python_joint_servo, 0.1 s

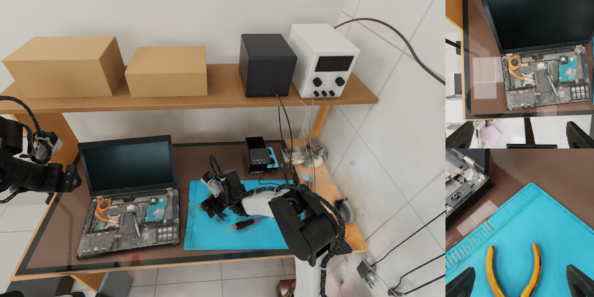R joints 31 110 58 6 -12 -11, 390 -39 45, 47 53 -71, 73 -68 -2, 94. L joints 14 77 99 -85 6 12, 271 359 318, 47 1 -88, 1 -100 0, 94. Camera -102 -63 822, 70 -2 -71, -2 -100 2
right.servo_j([0.533, 1.928, 1.014, 0.104, -0.215, -0.196])
right.gripper.move(0.094)
left.servo_j([0.243, 1.338, 1.726, -1.476, 0.107, 0.211])
left.gripper.move(0.094)

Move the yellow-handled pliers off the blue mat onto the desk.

right.servo_j([0.542, 1.939, 1.028, 0.123, -0.237, -0.214])
